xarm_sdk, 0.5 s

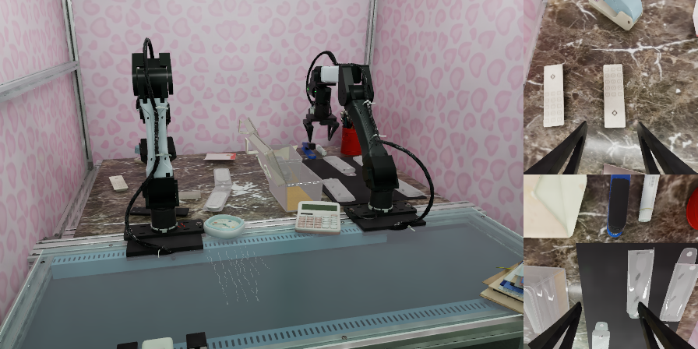R 480 -285 111, 10 0 -99, 1 -100 0, 74. L 389 316 83, 55 6 -83, 11 -99 0, 65. Camera -1050 275 520, 92 -20 -32, -21 -98 0
right.set_servo_cartesian([479.9, -285.0, 111.1, 179.9, -6.0, 0.5])
right.set_gripper_position(687)
left.set_servo_cartesian([389.0, 316.2, 82.5, -179.7, -33.7, 5.9])
left.set_gripper_position(605)

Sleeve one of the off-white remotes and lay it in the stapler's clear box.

right.set_servo_cartesian([479.8, -356.4, 86.5, 180.1, -6.8, 2.5])
right.set_gripper_position(686)
left.set_servo_cartesian([389.1, 316.2, 82.6, -179.7, -33.7, 5.9])
left.set_gripper_position(614)
